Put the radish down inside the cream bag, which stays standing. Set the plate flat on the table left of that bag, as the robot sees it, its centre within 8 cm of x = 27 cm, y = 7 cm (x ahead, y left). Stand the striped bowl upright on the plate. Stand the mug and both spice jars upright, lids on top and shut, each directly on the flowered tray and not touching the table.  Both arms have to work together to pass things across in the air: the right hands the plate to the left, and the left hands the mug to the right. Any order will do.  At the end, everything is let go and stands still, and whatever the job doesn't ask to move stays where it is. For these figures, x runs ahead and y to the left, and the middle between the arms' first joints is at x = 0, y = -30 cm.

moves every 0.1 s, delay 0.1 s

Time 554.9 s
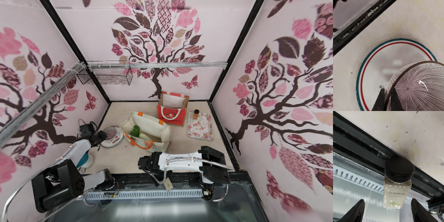C552 R498687261512596476582504557069 L378682330476584549571481567008

R520499497498499490500 L496493504505498502493
R520499497498499490500 L496493504505498502493
R520499497498499490500 L496493504505499502493
R520499497498499490500 L496493504505499502493
R520499497498499490500 L496493504505499503493
R520499497498499490500 L496493503505499503493
R519499497498499491500 L496493504505499503493
R515499497498500493500 L496493504505499503493
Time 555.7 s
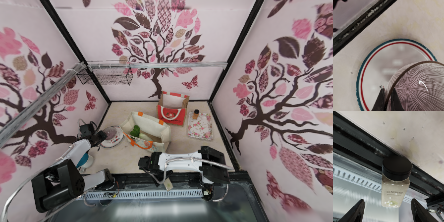C552 R500687260514596475582502557069 L378682330476584549571481568008

R511499498498500495500 L496493504505499503493
R509499498499500496500 L496493503505499503493
R508499498499500496500 L496493504505499502493
R508499499499500497500 L496493504505499502493
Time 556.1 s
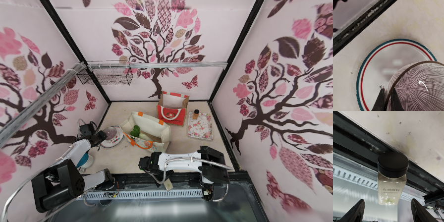C552 R501687260517595475582501557069 L378682330476584549571481568008

R507499499499500497500 L496493503505499503493
R507499499499500497500 L496493503505499503493
R507499499499500497500 L496493503505499503493
R507499499499500497500 L496493503505499503493
R507499499499500497500 L496493503505499503493
R506499499 L496493503505499503493
R504500499 L496493504505499503493
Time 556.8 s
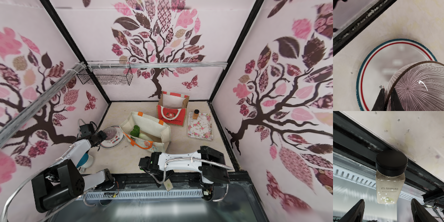C552 R502686260518595475582500558069 L378682330476584549571481568008

R503500500 L496493504505499503493
L497492503505499502493
L497492503504499502493
L497493503504499502493
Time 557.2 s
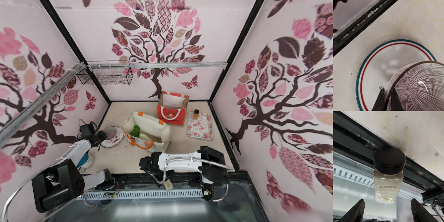C552 R503686260519595474582499557069 L378682331476584549571480567008

L497493503504499502493
R501504499500503500500 L496496502503496500493
R501508497500505499500 L495499502502494498493
R500514496500507500500 L495504501500491495493
R496518496500508502500 L494509501499488493493
R494520496500506503500 L494509502499489494493
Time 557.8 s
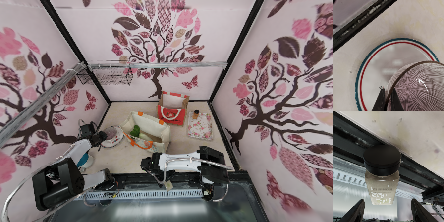C552 R506689259522594473583497555069 L378685330477585547568479571008

R491520497501504504500 L493506503500491496493
R489518497501503504500 L493503505502494498493
R489517498501502504500 L493501506503496500493
R490514498501502504500 L494500507503497501493
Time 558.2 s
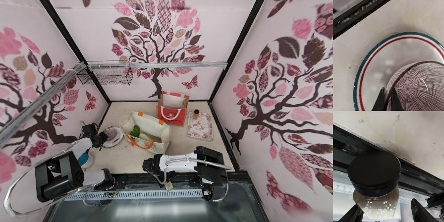C552 R507694258521593472585496552069 L377690329479588542561478576008

R491511498501501504500 L496502505503498501493
R491507498501501504460 L497501503502498501527
R491504498501501503460 L498501501501498501527
R492503498501501503460 L498501499500499501521
